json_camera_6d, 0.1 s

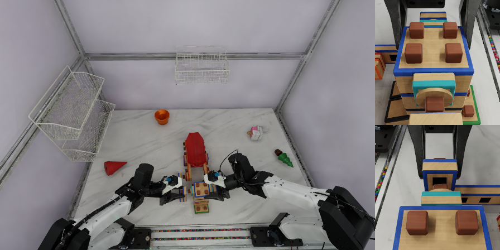R 76 272 765, -87 37 33, -8 -76 64, 63. L -23 282 764, 92 20 34, 8 75 -65, 31. Camera 878, 0 -65 -76
{"right": {"position": [0.076, 0.272, 0.765], "rotation": [-0.486, -0.533, -0.693, -0.084, -0.761, 0.644], "gripper": 0.063}, "left": {"position": [-0.023, 0.282, 0.764], "rotation": [0.391, -0.625, -0.675, 0.080, 0.754, -0.652], "gripper": 0.031}}

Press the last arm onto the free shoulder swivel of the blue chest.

{"right": {"position": [0.077, 0.272, 0.765], "rotation": [-0.488, -0.533, -0.691, -0.083, -0.760, 0.644], "gripper": 0.022}, "left": {"position": [-0.024, 0.283, 0.763], "rotation": [0.392, -0.625, -0.675, 0.080, 0.754, -0.652], "gripper": 0.000}}
